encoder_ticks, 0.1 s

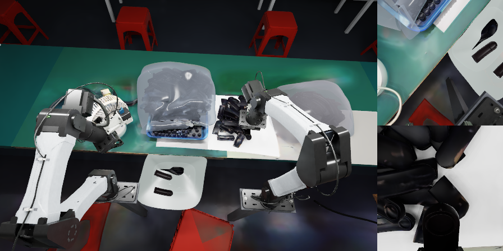R joints 18 88 63 -57 5 24, 280 -234 102, 16 -5 -99, -11 -99 3, 25. L joints 1 49 62 -87 18 47, 137 260 212, 26 -31 -91, -75 -66 0, 41. Camera -154 9 842, 50 1 -87, 5 -100 2
2254,3046,2764,1395,2107,2321,25,2057,2603,2748,1059,2253,2586,41

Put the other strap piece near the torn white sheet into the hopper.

2353,3017,2738,1417,2104,2323,19,2057,2603,2748,1059,2253,2586,41
